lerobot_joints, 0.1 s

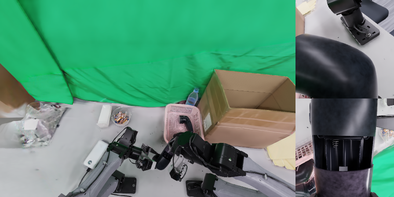R joints 60 52 59 -62 12 -101, 139 -45 215, 45 38 -81, 24 82 52, 53. L joints -22 51 25 -38 65 90, 96 34 130, -16 -90 -40, -84 34 -42, 58. Camera -66 78 817, 63 1 -78, 4 -100 1
{"right_j1.pos": 60.3, "right_j2.pos": 51.6, "right_j3.pos": 58.8, "right_j4.pos": -62.3, "right_j5.pos": 12.3, "right_j6.pos": -101.2, "right_grip.pos": 58, "left_j1.pos": -22.0, "left_j2.pos": 50.9, "left_j3.pos": 24.5, "left_j4.pos": -38.1, "left_j5.pos": 64.6, "left_j6.pos": 89.9, "left_grip.pos": 63}

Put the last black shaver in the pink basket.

{"right_j1.pos": 64.1, "right_j2.pos": 50.9, "right_j3.pos": 57.5, "right_j4.pos": -61.7, "right_j5.pos": 15.3, "right_j6.pos": -97.5, "right_grip.pos": 54, "left_j1.pos": -22.0, "left_j2.pos": 50.9, "left_j3.pos": 24.6, "left_j4.pos": -38.1, "left_j5.pos": 64.6, "left_j6.pos": 89.9, "left_grip.pos": 52}
